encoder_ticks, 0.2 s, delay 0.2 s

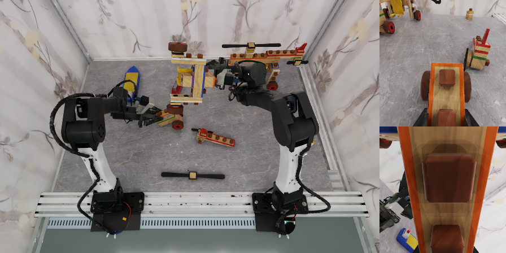R joints 21 118 75 83 -73 -17, 382 -5 307, -10 98 18, 59 -9 80, 31. L joints 0 116 62 -30 75 81, 348 157 81, 7 -96 -26, -100 -8 3, 31. Camera -127 9 879, 47 2 -88, 1 -100 -2
2284,3388,2897,2988,1216,1857,31,2051,3373,2755,1712,2905,2970,31

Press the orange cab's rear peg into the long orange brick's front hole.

2297,3358,2874,2949,1253,1963,0,2151,3351,2851,1244,2880,3263,0
